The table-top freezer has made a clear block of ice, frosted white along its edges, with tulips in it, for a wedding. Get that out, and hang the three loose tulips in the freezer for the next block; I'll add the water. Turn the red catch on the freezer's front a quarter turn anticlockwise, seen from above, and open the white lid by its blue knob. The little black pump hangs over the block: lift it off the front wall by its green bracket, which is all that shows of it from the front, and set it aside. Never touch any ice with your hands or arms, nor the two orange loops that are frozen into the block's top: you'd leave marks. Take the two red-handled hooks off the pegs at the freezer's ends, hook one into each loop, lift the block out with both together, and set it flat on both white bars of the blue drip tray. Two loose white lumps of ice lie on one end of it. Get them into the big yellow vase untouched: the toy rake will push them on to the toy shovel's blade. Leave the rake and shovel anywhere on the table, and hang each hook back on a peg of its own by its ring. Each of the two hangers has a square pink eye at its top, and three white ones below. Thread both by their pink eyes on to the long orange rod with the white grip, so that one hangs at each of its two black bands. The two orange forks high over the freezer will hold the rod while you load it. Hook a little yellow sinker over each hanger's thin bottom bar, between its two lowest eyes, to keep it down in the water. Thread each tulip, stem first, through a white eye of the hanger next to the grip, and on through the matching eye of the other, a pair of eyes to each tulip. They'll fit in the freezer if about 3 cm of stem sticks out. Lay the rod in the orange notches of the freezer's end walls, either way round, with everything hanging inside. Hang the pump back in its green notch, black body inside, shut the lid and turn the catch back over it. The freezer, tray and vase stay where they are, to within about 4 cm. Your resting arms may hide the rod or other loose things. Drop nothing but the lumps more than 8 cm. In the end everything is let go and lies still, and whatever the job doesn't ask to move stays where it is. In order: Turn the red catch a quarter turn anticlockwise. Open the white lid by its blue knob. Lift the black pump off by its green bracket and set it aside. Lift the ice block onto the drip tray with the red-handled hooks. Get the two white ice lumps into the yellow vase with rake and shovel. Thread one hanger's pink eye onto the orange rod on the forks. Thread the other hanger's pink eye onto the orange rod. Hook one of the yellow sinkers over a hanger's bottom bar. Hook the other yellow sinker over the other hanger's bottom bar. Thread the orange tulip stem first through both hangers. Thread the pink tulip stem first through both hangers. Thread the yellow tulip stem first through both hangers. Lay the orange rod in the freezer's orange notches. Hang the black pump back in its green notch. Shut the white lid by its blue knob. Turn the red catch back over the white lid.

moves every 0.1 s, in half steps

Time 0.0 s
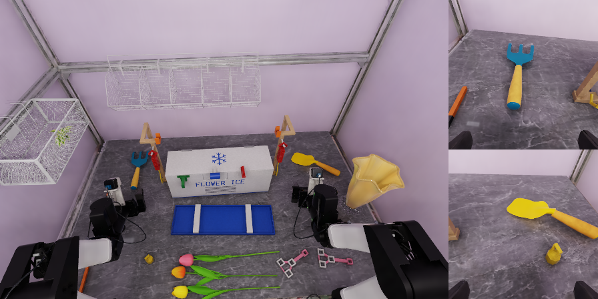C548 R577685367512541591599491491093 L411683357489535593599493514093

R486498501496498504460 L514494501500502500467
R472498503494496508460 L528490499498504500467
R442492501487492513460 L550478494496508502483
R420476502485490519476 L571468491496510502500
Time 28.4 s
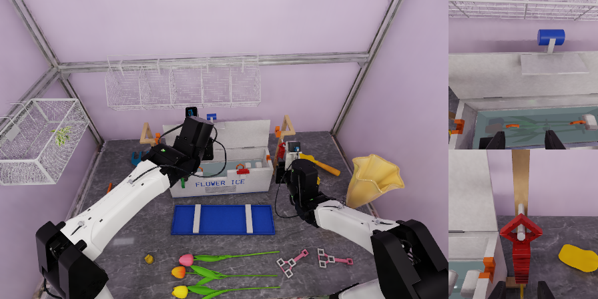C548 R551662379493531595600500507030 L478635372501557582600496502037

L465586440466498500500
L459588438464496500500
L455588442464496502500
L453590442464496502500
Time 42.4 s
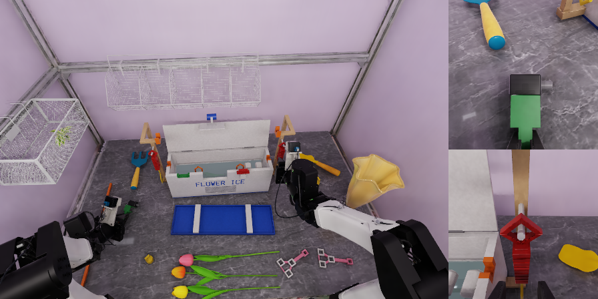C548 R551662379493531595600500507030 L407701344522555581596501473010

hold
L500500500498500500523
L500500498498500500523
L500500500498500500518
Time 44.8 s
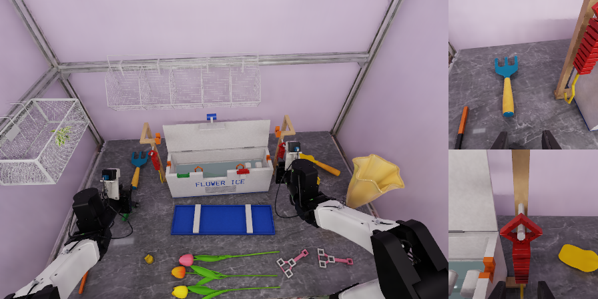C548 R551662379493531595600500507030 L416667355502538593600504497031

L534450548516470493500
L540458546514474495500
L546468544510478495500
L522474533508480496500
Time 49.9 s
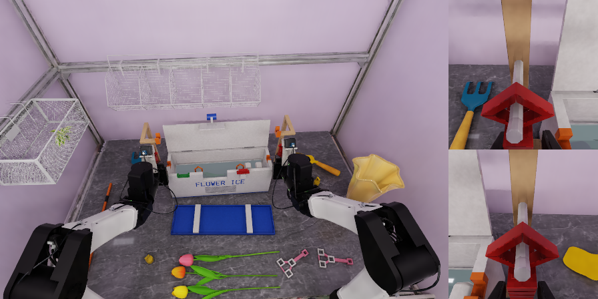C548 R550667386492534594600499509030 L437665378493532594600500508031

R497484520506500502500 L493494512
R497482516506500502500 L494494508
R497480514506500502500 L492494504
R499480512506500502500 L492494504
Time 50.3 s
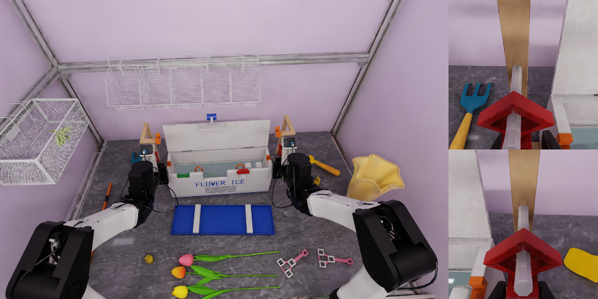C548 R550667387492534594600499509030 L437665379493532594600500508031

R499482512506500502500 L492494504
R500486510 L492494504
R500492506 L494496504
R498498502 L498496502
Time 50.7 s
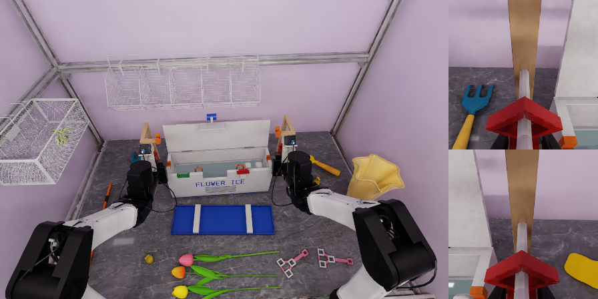C548 R550665388492532595600500509030 L436664379492531595600500508031

R500498500
hold
hold
hold
R500500500500500500470 L500502500500500500469
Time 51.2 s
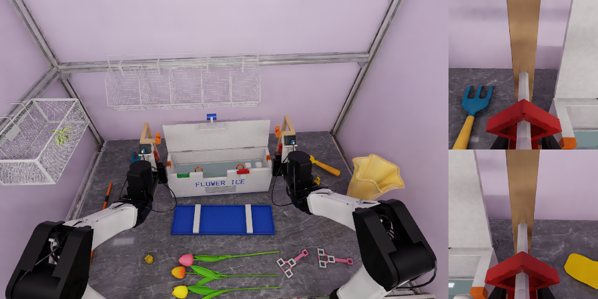C548 R550665388492531595600500509022 L436664379492531595600500508023

R500500500500500500469 L500502500500500500469
R500500500500500500486 L500502500500500500487
R500500500500500500485 L502502500500500500487
R500500500500500500486 L502502500500500500486
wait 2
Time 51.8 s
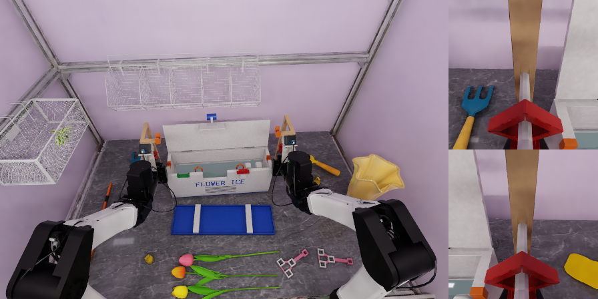C548 R550665388492531595600500509015 L436664379492530595600500508015

hold
L500502498
R500494498 L500494498
R500488496 L500488496
R501484486500502500490 L501486486
R503482474 L501482474
R504480454 L504482454
R507480434 L505482436
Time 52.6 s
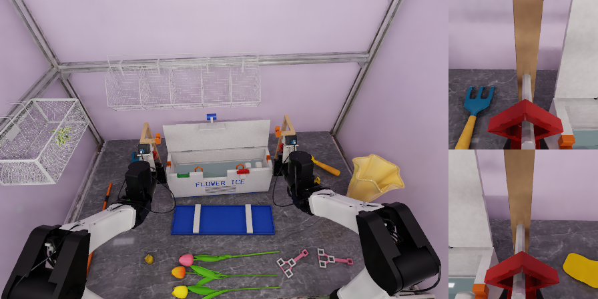C548 R550663386492531595600500509015 L436662377493530595600500508015

R506486412 L506488416
R503492402 L511492406
R503496408 L508494410
R490478415496502500490 L518476419496498498490
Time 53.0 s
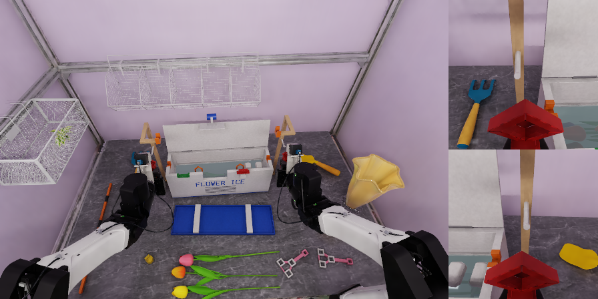C548 R550659374490530595599500510015 L439659365495529596600500505015

R478460421496500500490 L530460425494498498490
R453434440494496498490 L551436446494502500490
R440416457494494498490 L562418469492504500490
R433402477494494498490 L567400491492504500490
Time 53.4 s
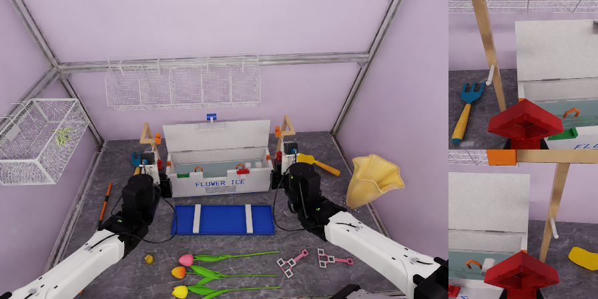C548 R540646366485528595599500516015 L449646358501528596600499500015

R431400479494494498490 L566394495494504500490
R433416485490494496490 L564412499490504501490
R432432495488496493490 L564434505486504505490
R437470519486498491490 L553466527486500505490
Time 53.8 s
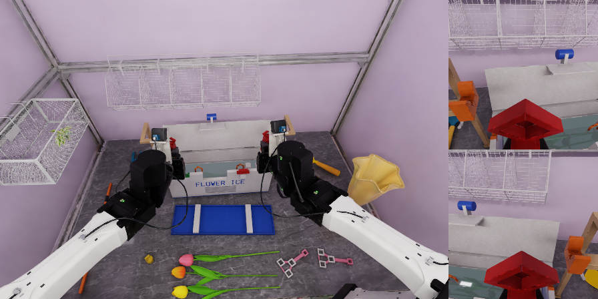C548 R527626367478525594597502522015 L463627361507526596600498493015

R442498535486500491490 L544486542488498505490
R454512538488502491490 L532502546490496505490
R456522544490504494490 L529512552492496504490
R456518544494502498490 L527510553496496502490
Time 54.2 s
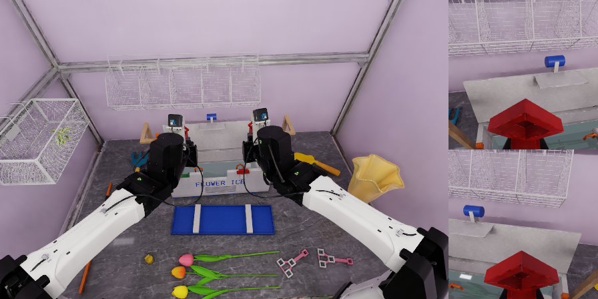C548 R518627375478531593597500523015 L470627371507531595600500493015

R460514542 L526506549
R473526529 L516516533
R483530513 L507520518
R490528505 L501518510504496496490
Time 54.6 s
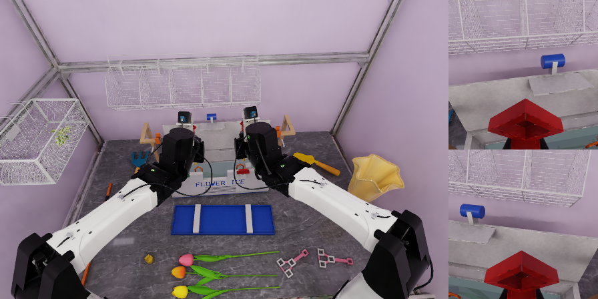C548 R514631380479533592597499523015 L473631377507532594600501493015

R492528504 L500522506504496496490
R494534504 L500528504
R494538502 L500530502
R496536498 L498526500
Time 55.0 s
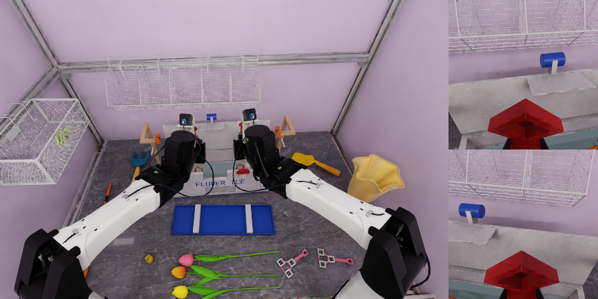C548 R513634381478531592597499523015 L474634378507531595600500493015

R498534496 L496526498
R498534496 L496528498
R498534498 L498528498
R498530498 L498522498
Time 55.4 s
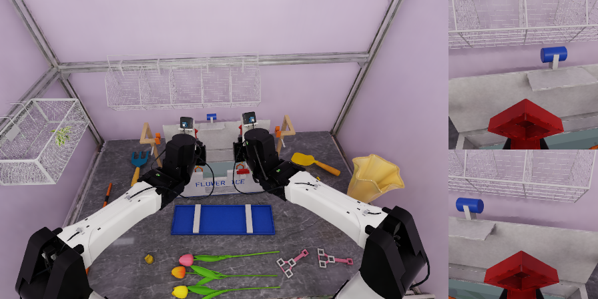C548 R513637381478531593597500523015 L474637378507531595600500493015

R498526496 L498516496
R500520496 L496512496
R500518494 L496512496
R500520494 L496512494
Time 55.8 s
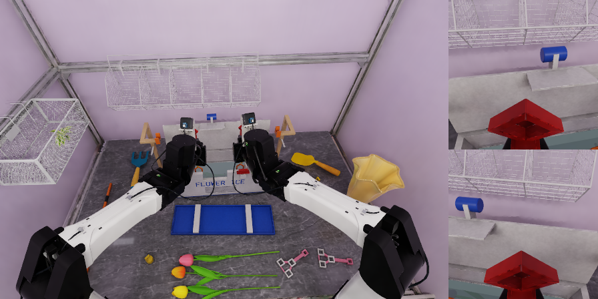C548 R513637382478531593597500523015 L474637378507531595600500493015

R500520494 L496514494
R500516494 L496510496
R500508496 L494502498
L496496498
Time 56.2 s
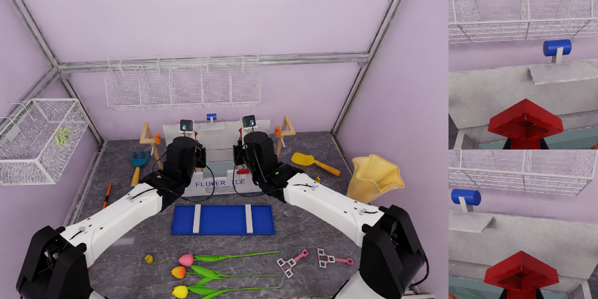C548 R513640381479532592597500522015 L473639378506532595600500494015

L498496498
hold
L498496498
hold
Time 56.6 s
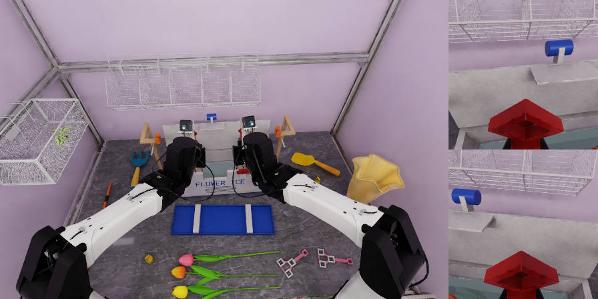C548 R513640381479532592598500522015 L473639378505532595600500495015

L500496498
L500496498
L500496500
L500494500
L500494500
L500496500
L500496500
L500496498
L500496500
L500496500
L500496498
L502496498
L500496498
R500506500 L500504500
R498514500 L500514500
R498536500 L502538500
R498552502502502500490 L502558500
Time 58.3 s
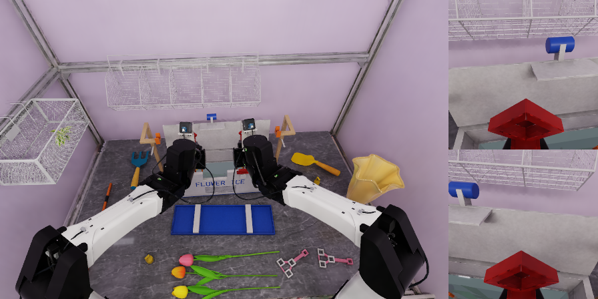C548 R513643380479533592598500522015 L473641377505531595600499495015

R498554504 L502560502
R496548508 L504554506
R493526512 L505538512
R493510514 L505532516
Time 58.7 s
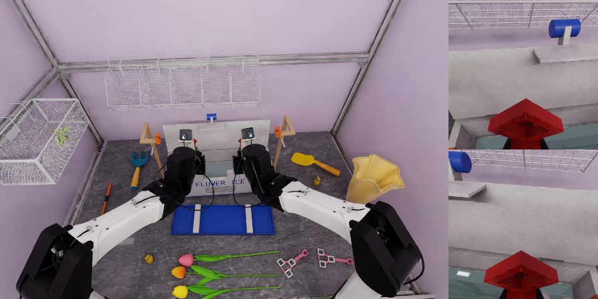C548 R513650380480533592598499522015 L473646377505530595600499495015

R495502522 L505530524
R497502530 L504532530496502504490
R496502536 L504530534494502504490
R496494540 L502522540496502504490
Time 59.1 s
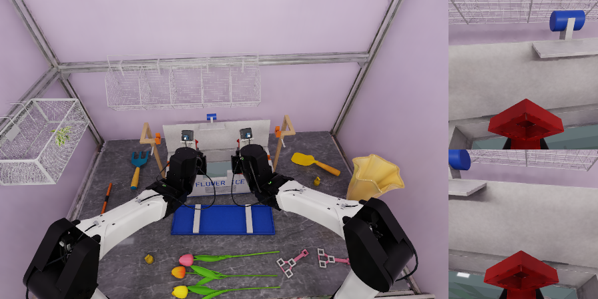C548 R512652382480532592598499521015 L473649379505531595600499495015

R498488532 L502508534
R499488524 L503504526
R499478516 L503496518
R497468516 L503488516
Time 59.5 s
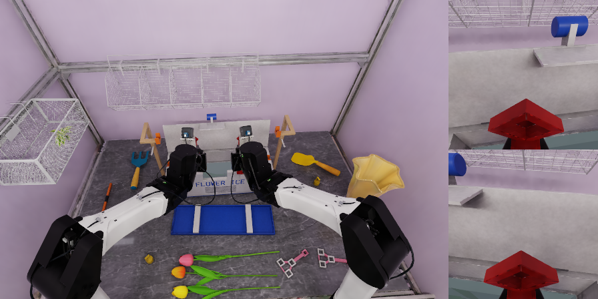C548 R512651384480532593598500521015 L473648381505530595600499495015

R499460514 L501480516
R501456512 L501474512
R504462508 L503474510
R504464506 L503470510
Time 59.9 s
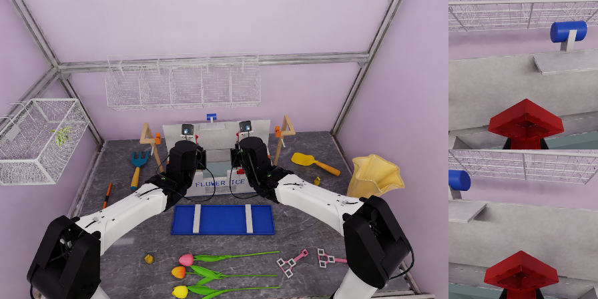C548 R511648385480532593598499521015 L473646381506532595600500494015

R504466506 L503472510
R504468506 L503472510
R502468506 L503474510
R504470506 L501474510
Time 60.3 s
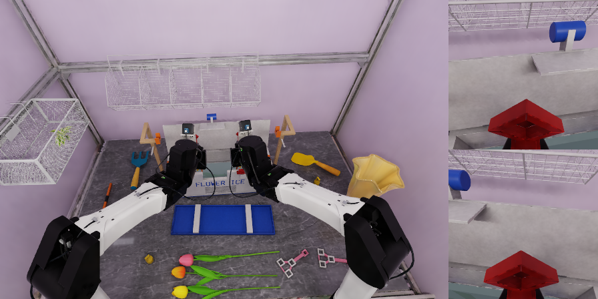C548 R511647385481533592598499521015 L473646381506533594600500494015

R504470506 L501474510
R504470506 L501474510
R502472506 L501474510
R502474504 L502476508
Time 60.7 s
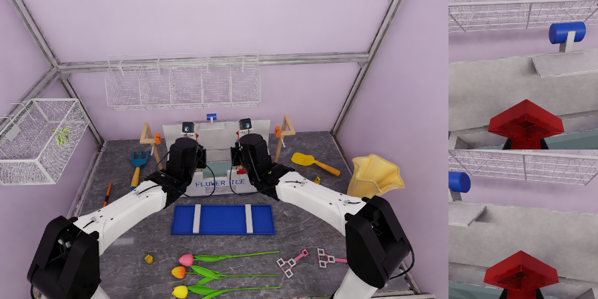C548 R512647385480534592598499522015 L473645382506534594600501494015

R502476504506498502490 L502480508506500496490
R502478502506500502490 L502484508506500496490
R502478502506500502490 L502486506506500498490
R502480502506502502490 L502488504
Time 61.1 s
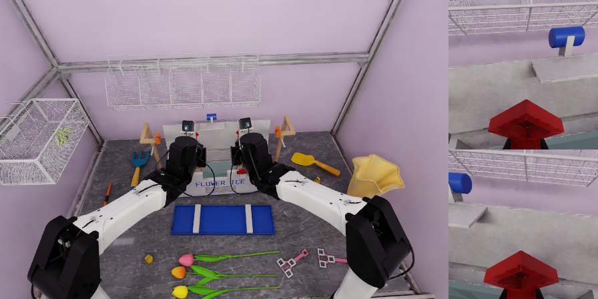C548 R511646386479534592597498523015 L473644382506534594600501493015

R502480502506502504490 L502488504
R502482502506502504490 L502488504
R502482502506502504490 L502490504
R502482500506502504490 L502492502
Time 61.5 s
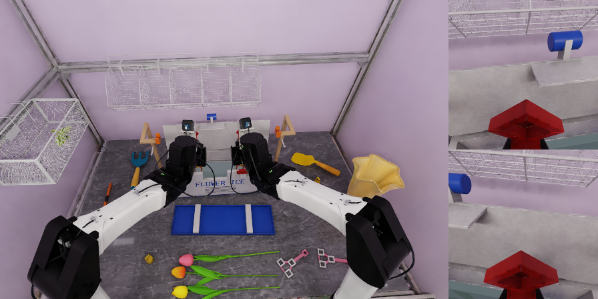C548 R512646386479534592597498522015 L473643382506533594600501493015

R500482500 L500494502
R500482500
R500484500
R498488500
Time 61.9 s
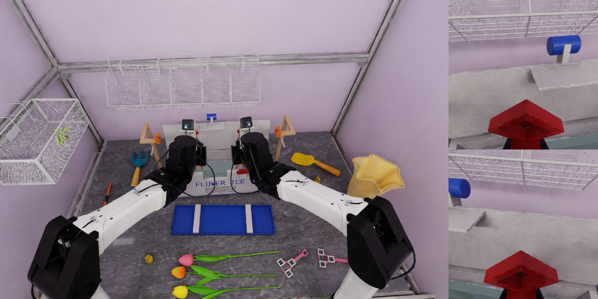C548 R512645386480533592598499522015 L473643383506531595600500493015

R498492500
R498496502
hold
hold
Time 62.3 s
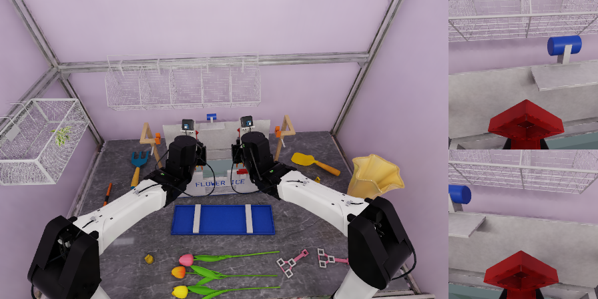C548 R512644386480531593598499521015 L473643383506531595600501493015

R496502500
R498502500
R498496500 L500496500
R498488500 L500488500
R498466498 L500468498
R498446498 L500450498
R498430496 L500438496
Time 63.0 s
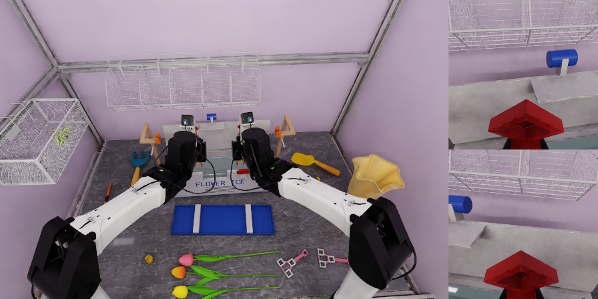C548 R512639387481531593598499521015 L473637383505530595600500494015

R498424494 L500432492
R500424492 L500432490
R500426492 L501430488
R500426490 L499428488
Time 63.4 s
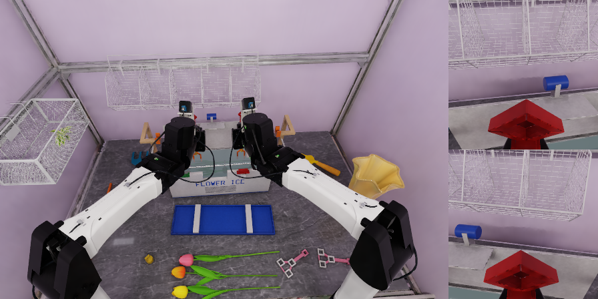C548 R512626387481529594598500520015 L473625384505530595600500495015

R500430490 L501430486
R499440490492498496490 L501440486494502500490
R497452490490496494490 L503450488490502501490
R495464490488496491490 L505458486488504503490
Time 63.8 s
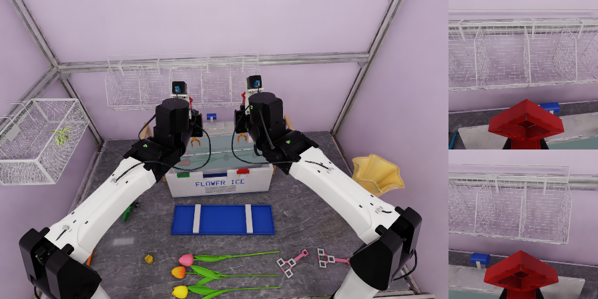C548 R514607386480523595598503520015 L473609383505525597600498495015

R490482492485496489490 L507470486486504505490
R487502489481496487490 L507480480484504505490
R485514487479498485490 L507488474482502507490
R487520471481500487490 L506494458484502509490
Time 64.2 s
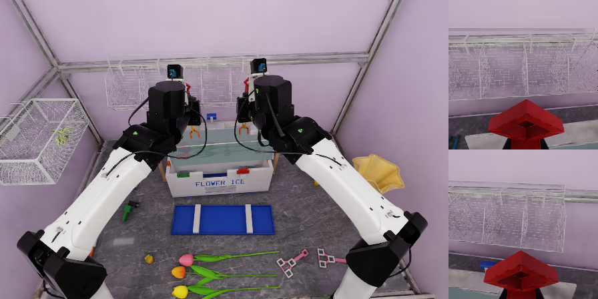C548 R514597383478524595598503522015 L473599382506526596600497494015

R490524455483502489490 L505500446486502509490
R493538440485504489490 L508514428486504507490
R498538418484504491490 L507514406488506505490
R505532404488504495490 L506506388492508502490
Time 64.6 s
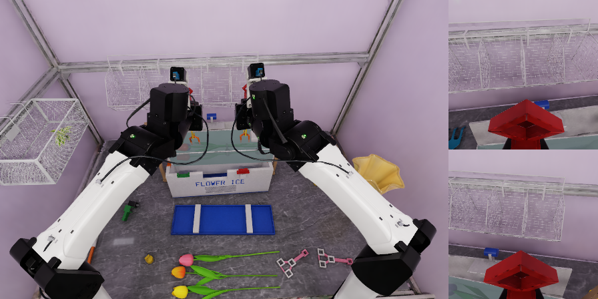C548 R514597374481528594598500520015 L474599374507530595600500493015

R507526400490506498490 L504504382494508500490
R507536408492508498490 L505516390494506500490
R504550416490510496490 L505532400494504502490
R502570424488510493490 L506554410492504502490
